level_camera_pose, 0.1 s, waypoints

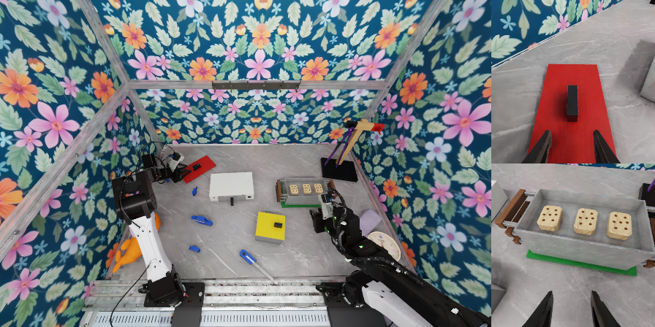R 290 699 317, -17 57 80, 98 0 21, 36. L -310 757 580, 69 43 58, 64 0 -77, 43. Camera 804, 0 77 63, 100 0 0
R573675329483557580598500521036 L422689395569543558564500423043

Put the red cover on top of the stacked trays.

R573675329482557580598500521037 L426692399569543558564500423043
